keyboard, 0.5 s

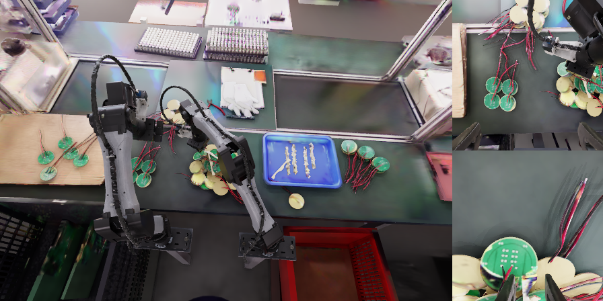R -88 913 540, 1 100 -1, 45 0 89, 30. L -243 662 448, 4 89 46, 100 -1 -7, 93. Camera 964, 2 87 50, 100 -2 0

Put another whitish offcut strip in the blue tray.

R> s1 x1
